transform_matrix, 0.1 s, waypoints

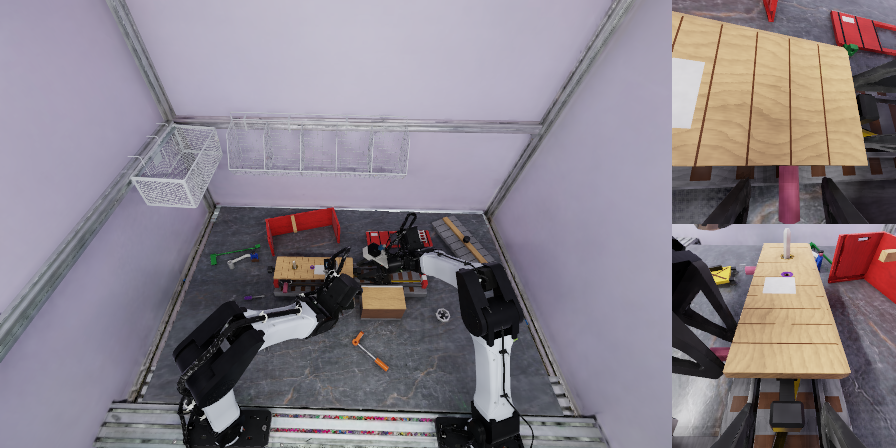R 414 -24 74, -2 92 -39, 100 2 0, 45. L 352 40 67, 71 -17 -68, 2 -97 26, 47. Camera -51 50 859, 64 1 -77, 3 -100 1
right matrix: -0.010 1.000 -0.021 0.414 0.386 0.023 0.922 -0.024 0.922 0.001 -0.386 0.074; gripper: 0.045
left matrix: 0.700 0.016 0.714 0.352 0.194 -0.967 -0.168 0.040 0.688 0.256 -0.679 0.067; gripper: 0.047

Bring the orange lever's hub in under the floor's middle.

right matrix: -0.002 1.000 -0.015 0.412 0.387 0.015 0.922 -0.040 0.922 -0.004 -0.387 0.079
left matrix: 0.708 0.011 0.706 0.324 0.188 -0.967 -0.173 0.050 0.681 0.255 -0.687 0.078; gripper: 0.048
